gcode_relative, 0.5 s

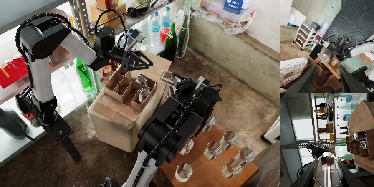R 423 -35 273, 26 96 -6, -9 -3 -100, 50. L 388 66 302, 39 -92 -2, -74 -33 59, 57. Camera -32 -327 960, 39 40 -83, 72 -69 0

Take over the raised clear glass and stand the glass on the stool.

T1 G91 G1 X-19.3 Y-50.9 Z-1.5 A-12.8 B-0.5 C-4.6 S6.4
T2 G91 G1 X9.4 Y13.9 Z-17.2 A11.3 B4.7 C0.2 S56.3
